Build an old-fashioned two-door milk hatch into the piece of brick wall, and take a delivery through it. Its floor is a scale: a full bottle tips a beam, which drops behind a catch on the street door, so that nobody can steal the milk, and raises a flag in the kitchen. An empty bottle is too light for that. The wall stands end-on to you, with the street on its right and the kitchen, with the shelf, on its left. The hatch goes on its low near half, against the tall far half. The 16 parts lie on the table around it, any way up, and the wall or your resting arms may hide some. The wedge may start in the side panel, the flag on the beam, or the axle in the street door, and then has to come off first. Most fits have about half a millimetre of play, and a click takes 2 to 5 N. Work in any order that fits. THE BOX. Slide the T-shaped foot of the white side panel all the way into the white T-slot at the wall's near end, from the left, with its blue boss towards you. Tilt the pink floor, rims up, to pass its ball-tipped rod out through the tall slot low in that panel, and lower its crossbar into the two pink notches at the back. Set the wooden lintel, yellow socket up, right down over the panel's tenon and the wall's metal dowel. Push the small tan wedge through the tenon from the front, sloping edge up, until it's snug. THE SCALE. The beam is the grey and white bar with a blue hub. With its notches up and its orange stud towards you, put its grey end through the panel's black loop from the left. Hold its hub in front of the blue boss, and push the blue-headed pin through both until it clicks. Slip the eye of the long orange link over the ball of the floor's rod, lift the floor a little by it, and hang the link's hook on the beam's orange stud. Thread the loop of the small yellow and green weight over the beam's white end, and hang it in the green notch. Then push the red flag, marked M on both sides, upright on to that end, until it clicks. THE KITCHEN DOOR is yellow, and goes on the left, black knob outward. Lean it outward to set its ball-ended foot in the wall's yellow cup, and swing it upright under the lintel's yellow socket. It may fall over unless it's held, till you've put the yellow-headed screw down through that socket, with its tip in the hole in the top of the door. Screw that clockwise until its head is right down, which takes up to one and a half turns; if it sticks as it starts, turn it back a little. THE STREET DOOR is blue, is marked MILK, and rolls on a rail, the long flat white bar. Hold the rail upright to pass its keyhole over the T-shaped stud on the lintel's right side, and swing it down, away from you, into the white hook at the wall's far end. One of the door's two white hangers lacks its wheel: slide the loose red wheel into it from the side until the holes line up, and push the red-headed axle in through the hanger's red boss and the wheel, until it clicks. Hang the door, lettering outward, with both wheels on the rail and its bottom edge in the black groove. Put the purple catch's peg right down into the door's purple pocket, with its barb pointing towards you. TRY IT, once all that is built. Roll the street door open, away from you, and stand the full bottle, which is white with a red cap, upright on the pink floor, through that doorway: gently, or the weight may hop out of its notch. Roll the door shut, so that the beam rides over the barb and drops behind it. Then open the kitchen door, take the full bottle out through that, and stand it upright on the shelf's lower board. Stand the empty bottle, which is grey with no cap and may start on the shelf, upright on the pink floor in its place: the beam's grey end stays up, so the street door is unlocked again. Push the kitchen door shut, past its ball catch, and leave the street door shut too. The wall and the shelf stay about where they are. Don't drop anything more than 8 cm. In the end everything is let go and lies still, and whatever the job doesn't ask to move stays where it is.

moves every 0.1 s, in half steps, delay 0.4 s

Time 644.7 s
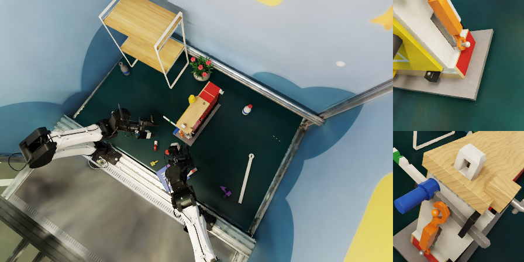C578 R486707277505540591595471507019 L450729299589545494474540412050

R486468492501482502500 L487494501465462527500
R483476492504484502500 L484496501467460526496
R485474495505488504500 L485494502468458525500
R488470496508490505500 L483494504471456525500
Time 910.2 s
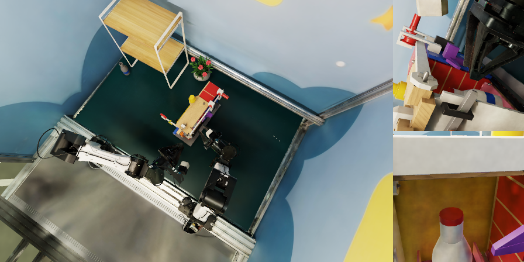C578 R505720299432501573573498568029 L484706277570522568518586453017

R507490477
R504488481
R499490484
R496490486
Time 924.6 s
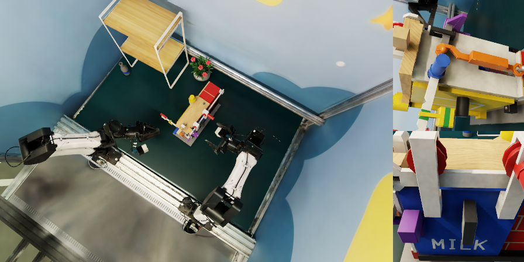C578 R518708291423533555558499581091 L455716295599514504488595470022

L500496504531560474505
L499504510527558476505
L500508514525554477500
L505510527520546480500
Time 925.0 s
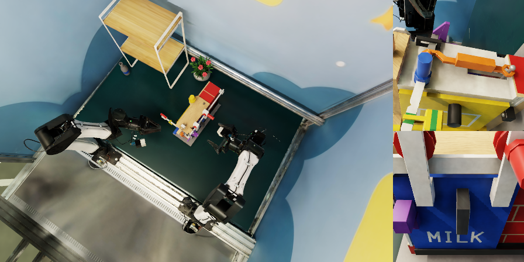C578 R520710292423533555559500581091 L455719299598511485486597479024

L509512532515536486500
L509512532511528491500
L502508518506520494500
L502510515502512499500
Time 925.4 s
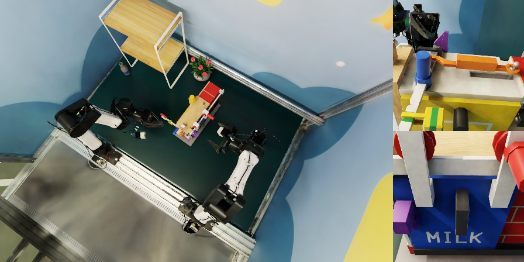C578 R521710292423533555559500581091 L458721305592503461493600493030

L504514514497508502500
L508510521
L508512523
L506512520495502503500
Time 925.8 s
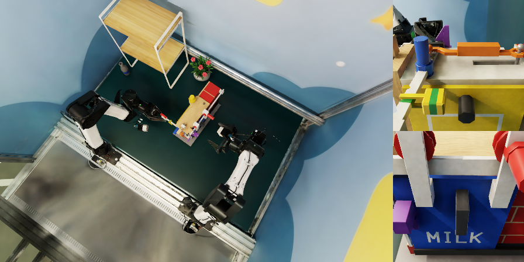C578 R521710292423533555559500581091 L461721311587501451500600501030

L504514517494500506500
L504514517493500507500
L505512518493500507500
L505512518493500504500
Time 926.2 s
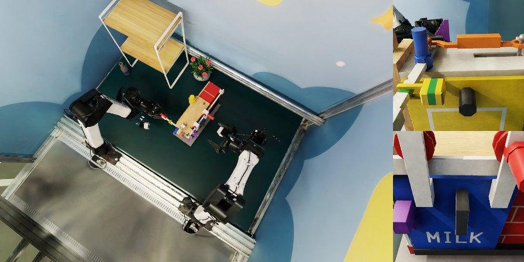C578 R521710292423533555559500581091 L463721314586500449502600503030

L501514513493500504500
L498516508492500505500
L496512505494500506500
L496510505494500506500
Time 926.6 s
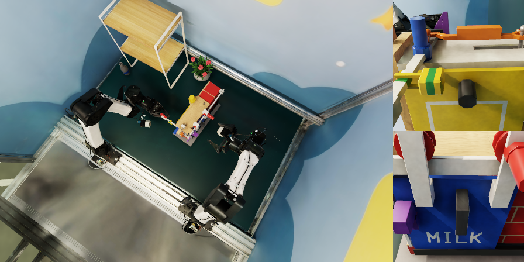C578 R521710292423533555559500581091 L464721316586500449502600503030

L496510505493500504500
L496506505
L498504504
L498506501
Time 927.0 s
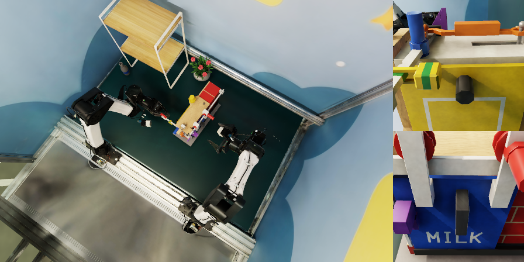C578 R521710292423533555559500581091 L465722317586500449501600502030

L500506500
hold
hold
hold
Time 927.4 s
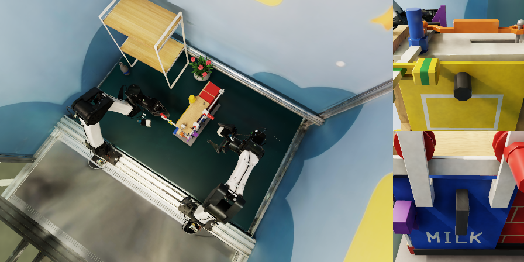C578 R521710292423533556559500581091 L464722317587500450500600501030

hold
hold
hold
hold
